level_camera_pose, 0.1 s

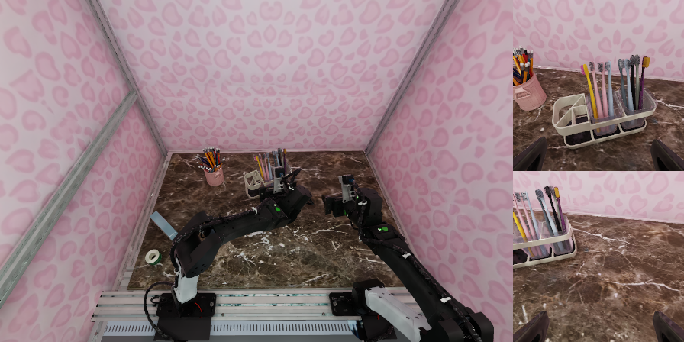R 293 685 440, -18 48 86, 98 0 20, 92. L 63 679 494, -18 30 94, 98 3 18, 92. Camera 889, -1 77 63, 100 1 0
R573671360482548586598500520092 L516670374482530594598503518092

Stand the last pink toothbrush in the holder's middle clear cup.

done
